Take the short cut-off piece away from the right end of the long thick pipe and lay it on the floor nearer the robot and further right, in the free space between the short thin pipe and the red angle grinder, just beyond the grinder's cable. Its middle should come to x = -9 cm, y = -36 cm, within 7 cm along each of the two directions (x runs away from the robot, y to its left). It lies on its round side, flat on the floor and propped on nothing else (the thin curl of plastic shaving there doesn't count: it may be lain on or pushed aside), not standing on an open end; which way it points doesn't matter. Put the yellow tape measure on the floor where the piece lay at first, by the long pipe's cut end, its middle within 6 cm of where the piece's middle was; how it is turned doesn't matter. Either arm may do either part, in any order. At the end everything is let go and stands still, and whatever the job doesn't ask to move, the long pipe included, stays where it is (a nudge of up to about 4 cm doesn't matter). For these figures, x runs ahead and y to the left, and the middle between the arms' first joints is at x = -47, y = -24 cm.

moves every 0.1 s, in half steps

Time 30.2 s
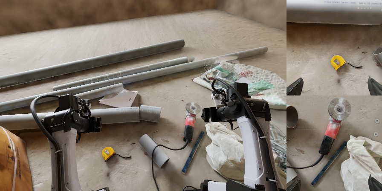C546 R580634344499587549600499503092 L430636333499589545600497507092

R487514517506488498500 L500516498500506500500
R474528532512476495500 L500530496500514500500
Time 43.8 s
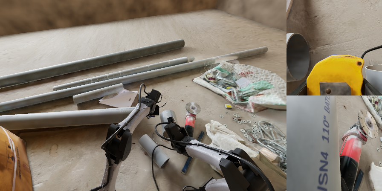C546 R552688358532557576583445507011 L505680388506587549600497494070

R513508513508522493490 L490622503489496509490
R513504511508520493490 L486624495485496511490
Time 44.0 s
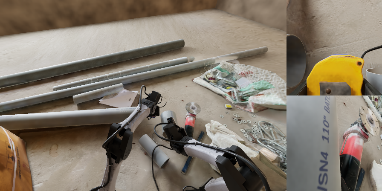C546 R552690358534557575583445505011 L506686389506587549600497494070

R513506511508518493490 L483630489485496511490
R513512511508514493490 L485628491489498509490
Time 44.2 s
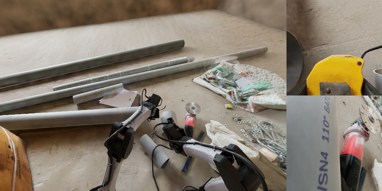C546 R551691358534556575584446502011 L506692389506588548600497494070

R515514509507512490490 L485614491489498509490
R518522503503512488490 L481602485487498509490
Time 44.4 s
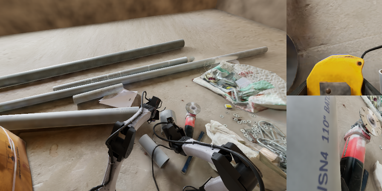C546 R551691360534555576585447501011 L506698389505588547600497494070

R522532497501512486490 L483588487489498509490
R524530495501512486490 L483572489492498507490
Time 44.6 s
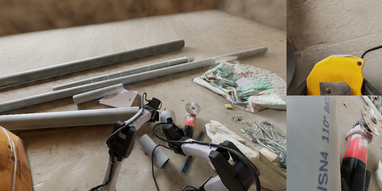C546 R550693360534555576585447501011 L506700389505588547600497494070

R524526494499512486490 L483568489492498507490
R524516494499510486538 L483566487490498507520
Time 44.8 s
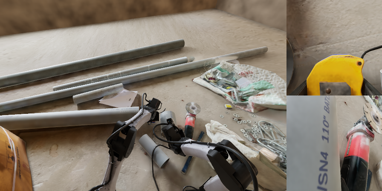C546 R551694360534555576585447500017 L506701389505588547600497494070

R522510495501510486538 L483562487490498507520
R522512493499510486525 L483558487490498507517
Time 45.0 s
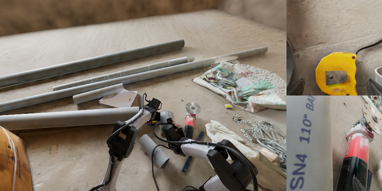C546 R551694360534554577585447499048 L506701389505588547600497494088

R522514493499510486500 L483560487490498507500
R522514493497510486500 L483558487490498507500
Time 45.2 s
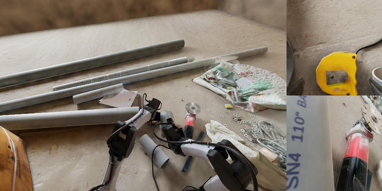C546 R551694360535554577585447499048 L506701389505588547600497494088

R523514491497508486500 L483560487490498507500
R516500475497508488500 L489532485490498507500
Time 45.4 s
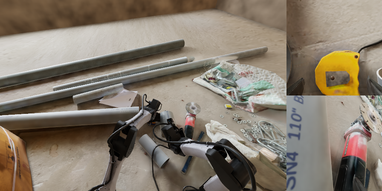C546 R552694359538553576583444498048 L505704389504589545600498494088

R509484456497504490500 L497492488494498506500
R505454446500504496513 L500438494
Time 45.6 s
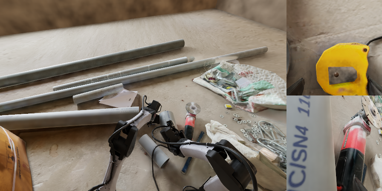C546 R553695355541555573580440501052 L504706386501591540600501495088

R507422448508504502513 L506394504
R518398461514504507522 L506366502510500499500
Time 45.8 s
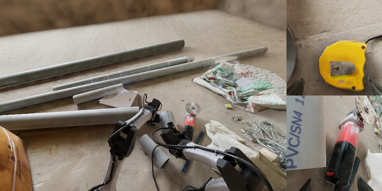C546 R554689349541555572579439501065 L504702385500593538600502495088

R524386471514504507517 L504346496512500497500
R527382478512504507523 L504332494516500495500
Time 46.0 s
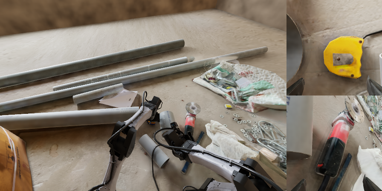C546 R557682345542555572579439501081 L503696383499594535600503495088

R510410495511502509515 L508356504521500491500
R510408499513502509507 L504360502520500493500
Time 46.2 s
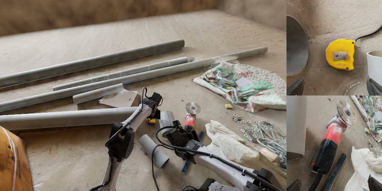C546 R558676344541554573580440499091 L504687383500592538600502495088

R508438498508502504500 L500398498514500495500
R504450504508502506500 L502420500512500497500
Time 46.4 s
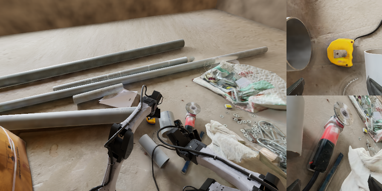C546 R559673343541554574580440499091 L504684383500592538600502495088

R499464510508502504500 L502434502512500495500
R500472508506502504500 L502440504512500497500
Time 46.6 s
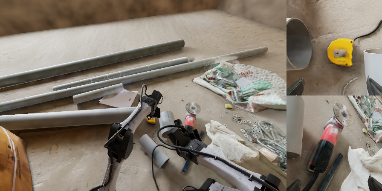C546 R559672343541554574580440499091 L504683383500592538600502495088

R500472508506502504500 L502442504512500497500
R502472508506502504500 L502442504512500497500
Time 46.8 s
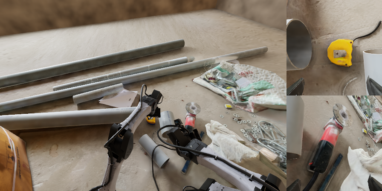C546 R559671344541553574581441498091 L504681383501592539600502495088

R500478506506500504500 L502448502512500497500
R502486504 L500462502508500497500
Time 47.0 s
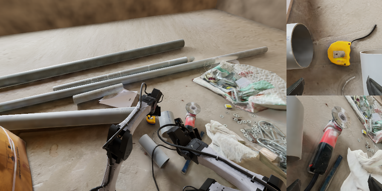C546 R558670344540553575581442497091 L504677383502591542600501495088

R502494502 L500482502
R500496502
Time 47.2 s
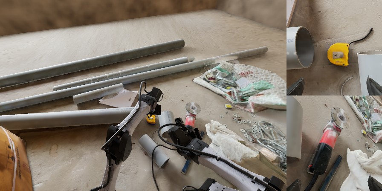C546 R559669344540552575582442496091 L504675383503590544600500495088

L498508500
L498508500
L498508500
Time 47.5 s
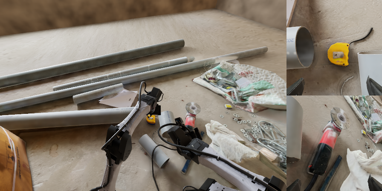C546 R559669344540552575582442496091 L504675383502590544600500495088

L498508500
L498508500
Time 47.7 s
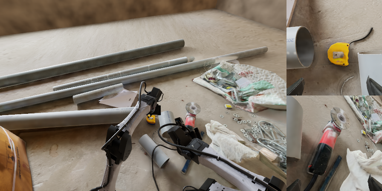C546 R559669344540552575581442497091 L504675383502590544600500495088

L498508500
L498508500
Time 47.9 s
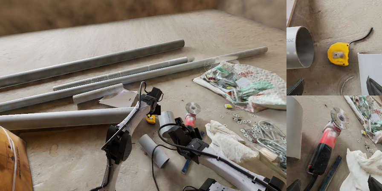C546 R559669344540552575581442497091 L504675383502590544600500495088

L500508500
L500508500
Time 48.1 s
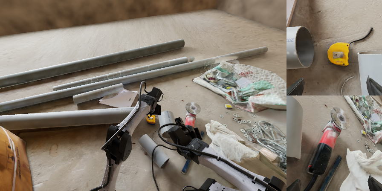C546 R559669344540552575581442497091 L504675383502590544600500495088

L500508500
L500508500
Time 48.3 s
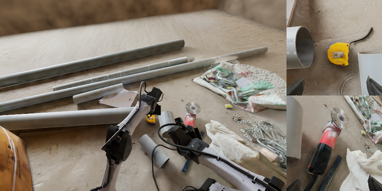C546 R559669344540552575581442497091 L504675383502590544600500495088

L500506500
L500506500
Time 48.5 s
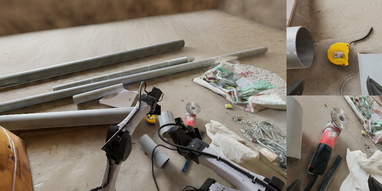C546 R559669344540552575581442497091 L504675383502590544600500495088

L500506500
L500506500
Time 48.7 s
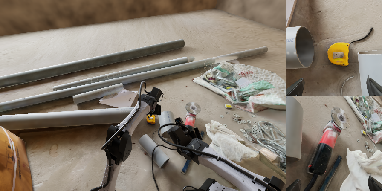C546 R559669344540552575581442497091 L504675383502590544600500495088

L500506500
L500506498
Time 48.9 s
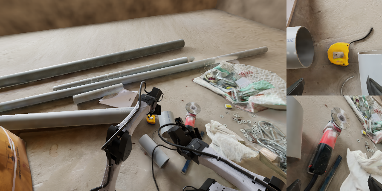C546 R559669344540552575581442497091 L504675383502590544600500495088

L500506498
L500506498
done
